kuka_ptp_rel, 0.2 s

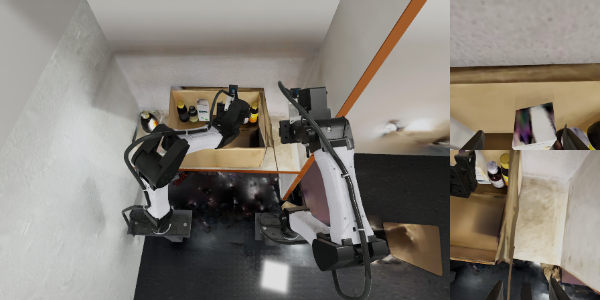R joints 9 63 78 -72 0 0, 247 -188 643, 55 9 -83, 16 -99 0, 36. L joints -40 106 62 14 -37 -17, 444 -8 515, 92 2 -39, 1 -100 -4, 63. Camera -154 -14 1269, 46 3 -89, 4 -100 -1

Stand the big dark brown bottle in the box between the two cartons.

R: GRIP(34.8)
L: PTP_REL {A1 3.41, A2 -8.85, A3 -2.19, A4 -8.61, A5 4.54, A6 1.24}
L: GRIP(62.5)
